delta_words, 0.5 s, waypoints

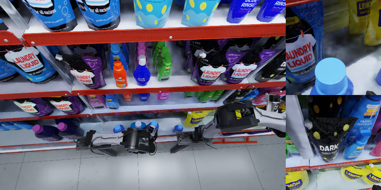R 605 713 294, 10 57 82, 99 -8 -7, 92. L 71 1044 266, 45 31 84, 88 3 -48, 69. Camera 941, 0 89 46, 100 0 0

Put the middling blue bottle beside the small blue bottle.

R right 0 tipaway 0 open 1 L left 30 up 5 near 51 tipnear 23 cw 25 tipleft 19 open 1
